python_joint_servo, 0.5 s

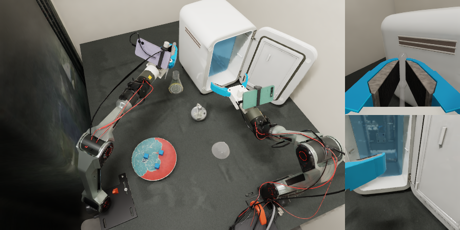R joints -3 89 -31 -4 -55 141, 483 -225 232, 96 27 -11, 27 -96 -1, 157. L joints 43 109 -100 -13 1 155, 600 27 326, 87 -48 -10, -49 -87 -10, 8. Camera -173 50 962, 54 -1 -84, -4 -100 -2
right.servo_j([-0.046, 1.561, -0.536, -0.068, -0.955, 2.461])
right.gripper.move(0.157)
left.servo_j([0.746, 1.898, -1.748, -0.226, 0.026, 2.703])
left.gripper.move(0.008)

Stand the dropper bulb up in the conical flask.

left.servo_j([0.724, 2.144, -1.821, -0.130, -0.427, 2.483])
left.gripper.move(0.002)
